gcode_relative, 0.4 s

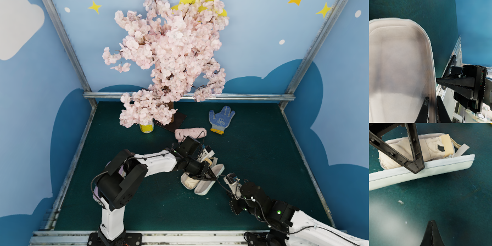R 174 -144 63, 58 42 -70, 60 -80 0, 0. L 227 -81 90, -25 -82 -52, -30 -45 84, 8. Camera -122 67 891, 63 -3 -78, -1 -100 3

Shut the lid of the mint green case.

T1 G91 G1 X0.0 Y0.3 Z-0.5 A-0.1 B0.3 C0.0 S0.0
T2 G91 G1 X0.5 Y0.6 Z-0.8 A0.2 B0.0 C0.4 S3.8
